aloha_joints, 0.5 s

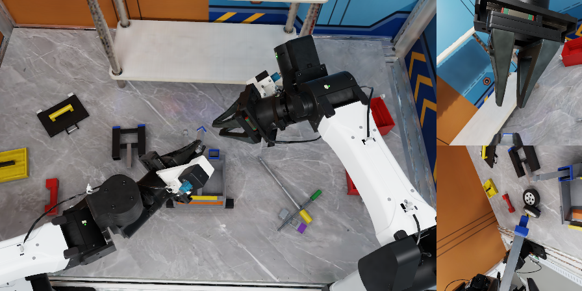R joints 21 93 92 -61 -48 53, 299 -53 263, 2 80 -60, -32 -56 -76, 23. L joints -60 69 39 26 -21 35, 252 -10 268, 77 -63 -7, -54 -59 -60, 10. Camera -43 -40 890, 43 -1 -90, 2 -100 2
[-1.042, 1.204, 0.673, 0.454, -0.360, 0.613, 0.11, 0.369, 1.625, 1.610, -1.066, -0.833, 0.920, 0.24]

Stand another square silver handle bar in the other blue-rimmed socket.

[-1.119, 1.480, 1.105, -0.011, -0.703, 0.123, 0.00, 0.298, 1.569, 1.491, -1.053, -0.838, 0.373, 0.25]
